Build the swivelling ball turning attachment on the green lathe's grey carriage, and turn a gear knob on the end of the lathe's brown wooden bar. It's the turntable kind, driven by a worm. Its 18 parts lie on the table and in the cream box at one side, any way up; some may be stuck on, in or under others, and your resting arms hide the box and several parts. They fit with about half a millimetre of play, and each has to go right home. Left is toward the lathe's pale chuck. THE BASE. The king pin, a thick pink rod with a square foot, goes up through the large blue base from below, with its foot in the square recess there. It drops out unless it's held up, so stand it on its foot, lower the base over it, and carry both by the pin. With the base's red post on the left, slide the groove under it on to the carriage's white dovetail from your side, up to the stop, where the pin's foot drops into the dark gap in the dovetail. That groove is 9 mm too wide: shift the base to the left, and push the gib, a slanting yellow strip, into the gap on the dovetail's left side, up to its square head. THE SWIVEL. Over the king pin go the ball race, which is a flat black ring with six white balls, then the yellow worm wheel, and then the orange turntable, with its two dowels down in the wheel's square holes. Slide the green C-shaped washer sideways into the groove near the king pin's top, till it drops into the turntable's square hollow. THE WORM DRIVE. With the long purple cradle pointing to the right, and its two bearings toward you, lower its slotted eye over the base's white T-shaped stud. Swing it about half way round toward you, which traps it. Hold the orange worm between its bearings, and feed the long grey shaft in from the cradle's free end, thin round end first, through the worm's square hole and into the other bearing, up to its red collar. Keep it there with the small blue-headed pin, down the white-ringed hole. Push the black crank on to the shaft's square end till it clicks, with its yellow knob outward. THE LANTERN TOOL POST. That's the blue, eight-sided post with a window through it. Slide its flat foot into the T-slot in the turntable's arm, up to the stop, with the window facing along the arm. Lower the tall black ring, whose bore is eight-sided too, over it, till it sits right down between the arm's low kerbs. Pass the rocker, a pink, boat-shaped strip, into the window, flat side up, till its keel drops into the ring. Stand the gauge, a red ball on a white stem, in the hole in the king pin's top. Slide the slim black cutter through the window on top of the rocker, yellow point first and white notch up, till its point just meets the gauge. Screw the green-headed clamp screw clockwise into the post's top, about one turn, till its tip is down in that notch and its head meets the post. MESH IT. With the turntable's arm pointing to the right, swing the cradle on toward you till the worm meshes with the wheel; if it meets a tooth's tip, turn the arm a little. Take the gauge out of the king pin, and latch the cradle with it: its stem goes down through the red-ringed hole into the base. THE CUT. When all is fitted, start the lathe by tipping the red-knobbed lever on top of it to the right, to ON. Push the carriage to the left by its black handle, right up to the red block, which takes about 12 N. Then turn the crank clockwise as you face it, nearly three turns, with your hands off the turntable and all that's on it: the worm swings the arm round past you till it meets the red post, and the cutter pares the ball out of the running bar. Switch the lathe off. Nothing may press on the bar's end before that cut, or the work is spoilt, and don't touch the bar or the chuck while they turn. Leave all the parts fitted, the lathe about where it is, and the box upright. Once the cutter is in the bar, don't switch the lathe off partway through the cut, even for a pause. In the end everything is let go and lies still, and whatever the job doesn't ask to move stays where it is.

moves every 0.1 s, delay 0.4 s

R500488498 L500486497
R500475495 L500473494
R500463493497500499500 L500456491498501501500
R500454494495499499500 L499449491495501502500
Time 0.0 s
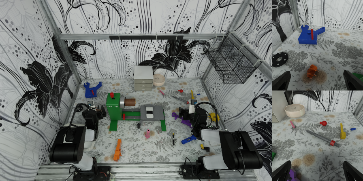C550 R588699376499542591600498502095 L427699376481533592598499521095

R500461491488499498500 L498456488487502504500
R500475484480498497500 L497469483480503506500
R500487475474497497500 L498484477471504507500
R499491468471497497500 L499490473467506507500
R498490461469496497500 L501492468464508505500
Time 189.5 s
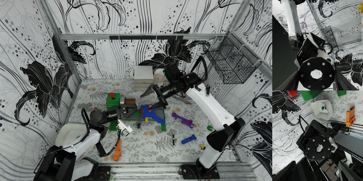C550 R510635342414545476551574456079 L500643341596480520509589545062

hold
hold
hold
hold
hold
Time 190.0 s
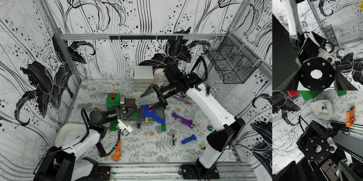C550 R510635342414545476551574456079 L499642341595479521509588546062

R492505498
R486508496
R482511495500500499500
R483513496
R486513501
R489512502
R490511502
R490510500
R490511499
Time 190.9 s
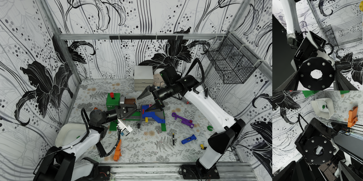C550 R506636340414545475552575459079 L499642341595480522509589545062

R490511499
R493510500
R496508501
R498507502
R498507501
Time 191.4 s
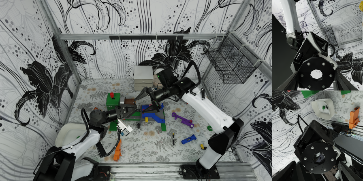C550 R503638340414545476551575458079 L499642341595480522509589545062

R499507501
R499507501
R499506500
R499505500
R499503500
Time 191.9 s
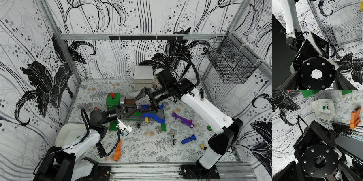C550 R501638340414545476551575458079 L499642341595480522509589545062

hold
hold
hold
R500500500501500500469
R500500500501500500469
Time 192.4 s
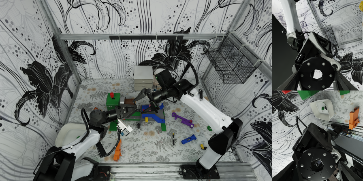C550 R501640340414546476552574456079 L499642341595480522509589545062

R500500500500500500483
R500500500500499500487
R500500500501499500487
R500500499501499500487
hold
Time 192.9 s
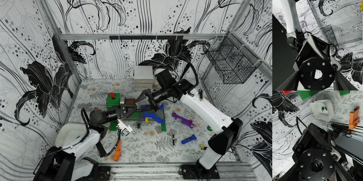C550 R501640340414546476552574456061 L499642341595480522509589545062

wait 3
L500501500500500500514
L500501500500500500511
L500500500500500500509
hold
hold
R500499502
R500498502 L493502498
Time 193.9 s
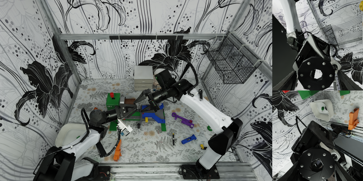C550 R501640339415546476552574458061 L499642341595480522509589545073

R500499502 L488503497
L485504496
R500501502 L488503497
R500501501 L490502496
R500501501 L491502496
L489502497
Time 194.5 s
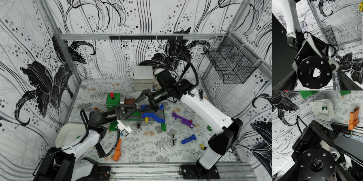C550 R501640339415546476552575459062 L498643341595480522509589545073

L489502497
L489503497
L490502497
L493502497
L496501498
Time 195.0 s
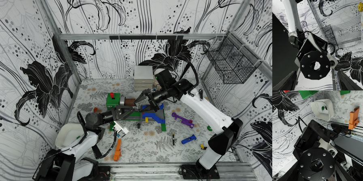C550 R501640339415546476552574458062 L494643340595479522509589545073

L497501499
L498501500
L497502501
L498502501
L498502501
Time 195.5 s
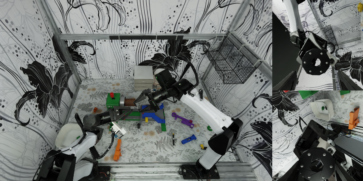C550 R501640339415546476552574458062 L492644339596479521509589545073

hold
hold
hold
hold
hold
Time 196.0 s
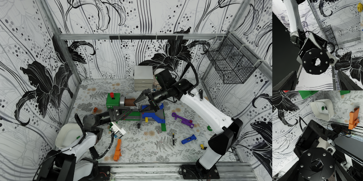C550 R501640339415546476552574458062 L491644339596479521509589545073

R503509510508501496490 L500504502489500499500
R506518519517501491490 L500509504478499497500
R513530531528499484490 L499517508463498494500
R520539539536496478490 L499524512451496492500
R528545544540492471490 L499531516443494490500
R535548546542489466490 L499535517439492489500
R539549545540484463490 L499540518437490489500
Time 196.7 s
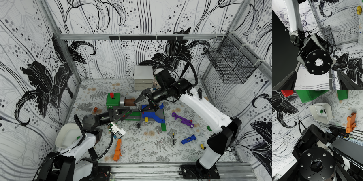C550 R501642341416549478554575461062 L491645338596480522510591540073

R541549543538480460490 L498543518437489489500
R540546541533477459490 L498545517437487489500
R539544539530475458490 L497547516437486488500
R536538533525476460490 L497547514437484488500
R534534527520476463490 L496548512438482488500
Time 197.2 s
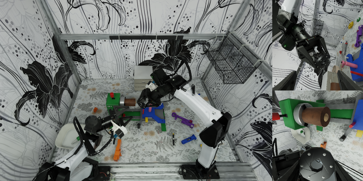C550 R508658357440580501580560503062 L491655340592489538521595475073

R526530519515481471490 L496545508442480490500
R519529513510486479490 L495540506446479490500
R512520506507491487490 L495531505455479492500
R507513504504494492490 L494523505462480493500
R503504503504497495490 L496510504476486495500
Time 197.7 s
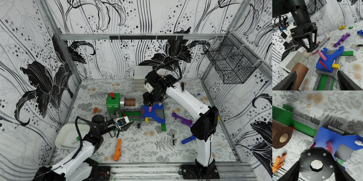C550 R519673369474595516591519537062 L490669343585509551538556426073

R501502502503498497490 L498501504487491497500
R501502501502498497490 L500494504496496498500
R501502500502498498490 L503489504
R501502499 L504486504503500498500
R501502499 L504486504504500499500
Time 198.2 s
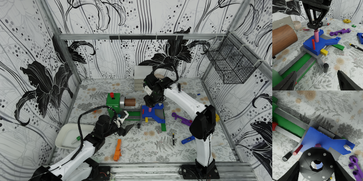C550 R523680372487597520587502549062 L488683343573536558561503421073

L504487503503500499500
R501498500 L503492502
R501498499 L501497501
R501498499
R501497499
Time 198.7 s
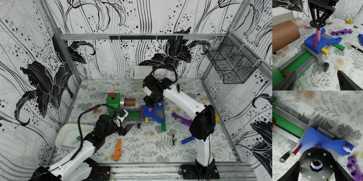C550 R523681372489597521586499550062 L488683343572537559563500423073

R500496500
R500496500
R500496500
R500496499
R500496500
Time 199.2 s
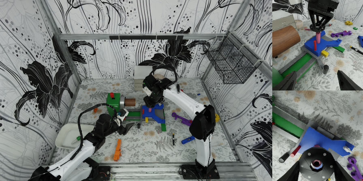C550 R524681372489597522586499550062 L489681344572536559563501422073

R500496500
R500497500
R500498500
R500498500
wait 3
R501502499
R501504498501500500490
R501505497
R501506498
R499505500
R499506501
R499506500
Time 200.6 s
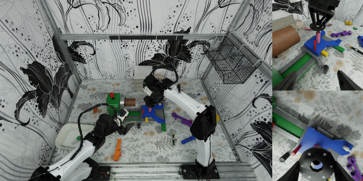C550 R524680372488597522586499550062 L489681344573536559563501422073

R500506500
R500505500
R500503500
hold
hold
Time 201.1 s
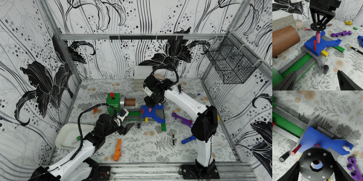C550 R524681372488597523586499550062 L489681344573536559563501422073

hold
hold
R500503500
R500506500
R500509500
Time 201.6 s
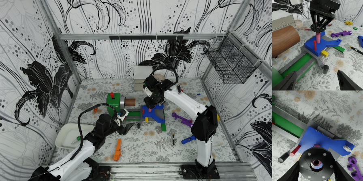C550 R524682372488597523586498551062 L489681344572536559563501422073

R499509501
R499508501
R499507501
R500506501
R499505501
R499505501
R500505501
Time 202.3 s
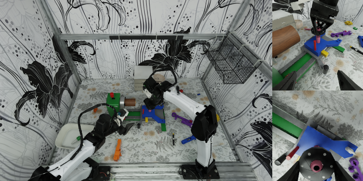C550 R524685372489597522586498551062 L489681344572536559563501422073

R500505501
R500505501
R500505501
R500505501
R500505501
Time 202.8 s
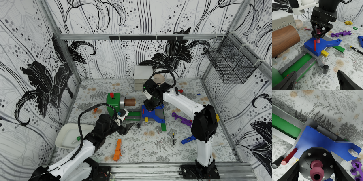C550 R524689372489597522586498551062 L489681344572536559563501422073

R500505501
R500505501
R500505501
R500505501
R500505501
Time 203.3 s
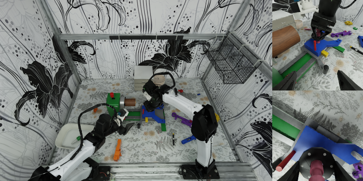C550 R524692372489597522586498551062 L489681344573536559563501422073

R500506501
R500506501
R500507501
R500507501
R501507501
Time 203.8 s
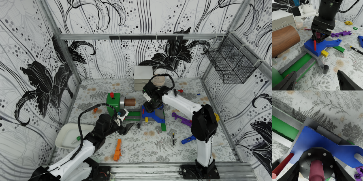C550 R524695372489597523586498551062 L489681344573536559563501422073

R500507501
R500508501
R500508501
R500506501
R500503501
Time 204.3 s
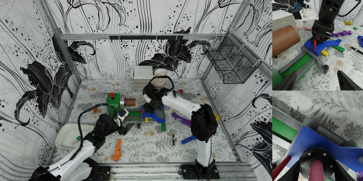C550 R524698372489597523586498551062 L489681344572536559563501422073

R501502501
R501502500
R501502500
R501502500
hold
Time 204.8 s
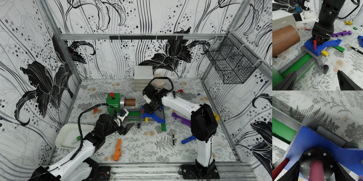C550 R524699372488597523586498551062 L489681344572536559563501422073

hold
R500501500500501500514
R500501500500501500510
R500501500500501500507
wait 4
R501491497
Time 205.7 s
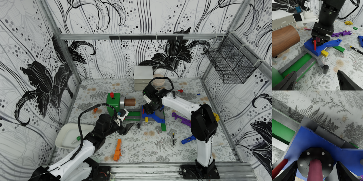C550 R524700372489596524586497550071 L489681344572536559563501422073

R502481495
R504472492
R504462491
R503455491
R503455490
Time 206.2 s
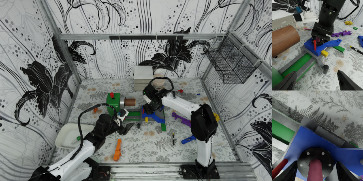C550 R525700372489597524587497550071 L489681344572536559563501422073

R504458488
R506462487
R505472489
R504481491
R503488493
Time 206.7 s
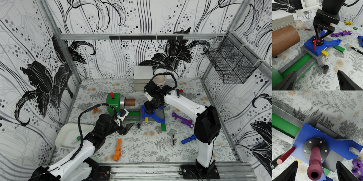C550 R526689370489596524587498549071 L489681344572536559563501422073

R501490495
R500490497
R499489498
R499490499
R499492499
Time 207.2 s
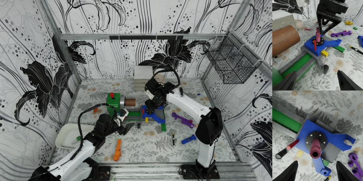C550 R527683368490597523587498549071 L489681344572536559563501422073

R500496499
hold
hold
hold
hold
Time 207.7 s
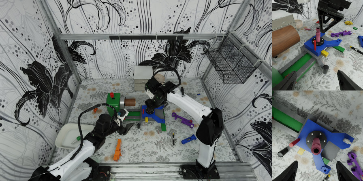C550 R527681367489597524587498550071 L489681344572536559563501422073

R516505500500509499500
R533508499500519497500
R557514495500532495500
R574517495502542493500
R585521494504550492525
R587522493507553491525
R586523495509555491514
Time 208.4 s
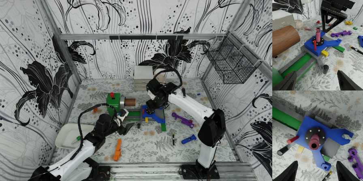C550 R530681365491597523590498543071 L489681344572536559563501422073

R587524497511556490500
R588524503514557488500
R588524505515558487500
R588522511517557486500
R589521515517556485500
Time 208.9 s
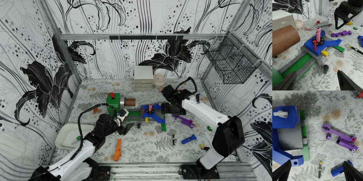C550 R560688359515596524598488485095 L489681344572536559563501422073

R589524518516553483500
R589529519513550482500
R587529518512546482500
R585525519512543482500
R578521514512537482500
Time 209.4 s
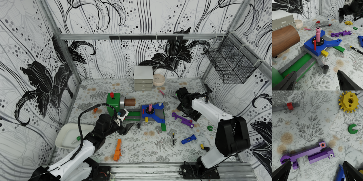C550 R591696362542589519562487423095 L489681344572536559563501422073

R571521507510532483500
R558519500507526485500
R549517497504521487500
R533512496501514489500
R521509495499508492500
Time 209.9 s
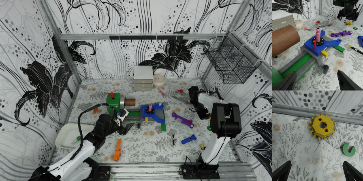C550 R621706370561579501509494401095 L489681344572536559563501422073

R512507494497504493500
R510507493496502494500
R509507493495502495500
R509508492495502495500
R507508492495502496500
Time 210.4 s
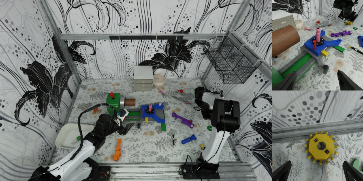C550 R633710371567574494488502401095 L489681344572536559563501422073

R506505494496501498500
R504502495
R502501497
R500501498
R498501498
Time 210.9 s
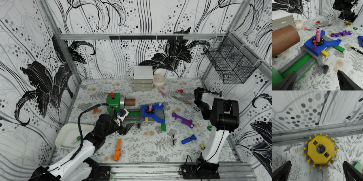C550 R635711371570571491487501401095 L489681344572536559563501422073

R498502498
R498501499
R498501499
R498501499
R498501499
R499501499
R499501499
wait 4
R504506499
R508511498
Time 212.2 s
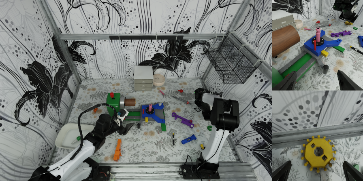C550 R636712370570570490486499401095 L489681344572536559563501422073

R512514498
R513514500502501501500
R511511503503501501500
R508509504503501501500
R507508505503500501500
R508509504
R509510503
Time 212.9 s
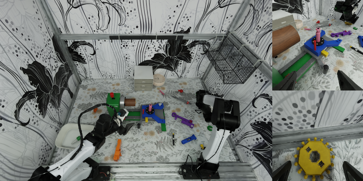C550 R639715367570570488486497401095 L489681344572536559563501422073

R509510503
R506508503
R504506504
R502504504
R502503504
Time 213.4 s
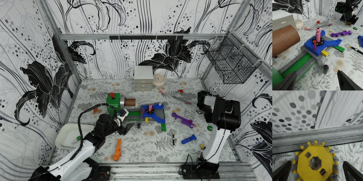C550 R641717367570570488486498401095 L489681344572536559563501422073

R502503503
R501503503
R501503503
R501502502
hold
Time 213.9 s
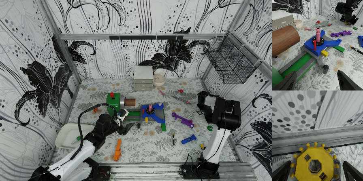C550 R642718367570571488486497401095 L489681344572536559563501422073

hold
hold
hold
hold
R500499500500500500473
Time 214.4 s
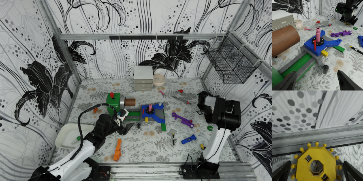C550 R642719368569571489486499401095 L489681344572536559563501422073

R500499500500500500473
R500499500500500500485
R500499501500500500486
R500499501500500500486
R500494501
R500489501
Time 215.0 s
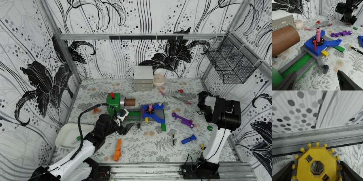C550 R642719368569571489486499401083 L489681344572536559563501422073

R500474501
R500460501
R501461502
R503463503503500497490
R503470502504501496490
R503475502504501496490
R504476503504500496490
R504476504505500496490
R504477505505500496490
